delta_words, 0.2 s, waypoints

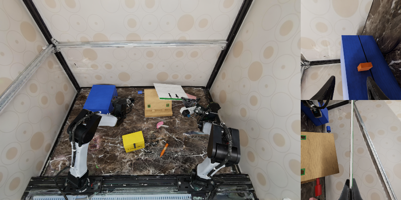R 199 645 540, -75 -5 66, 23 -95 18, 4. L -249 779 641, -40 24 88, 15 97 -20, 52. Camera 897, 0 77 64, 100 0 0

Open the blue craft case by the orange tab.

R right 4 up 1 tipaway 6 ccw 1 tipright 5 close 4 L right 1 down 20 away 1 tipaway 2 ccw 4 tipleft 6 close 1
